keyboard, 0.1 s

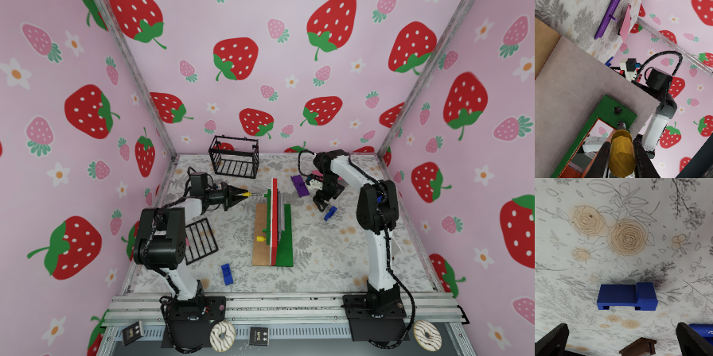R 266 802 501, 12 98 -16, 72 2 69, 91. L -86 714 489, 94 21 27, 3 -84 55, 19. Camera 878, 0 78 62, 100 0 0

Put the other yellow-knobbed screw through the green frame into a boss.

R> f1 L> d1 f1 x13
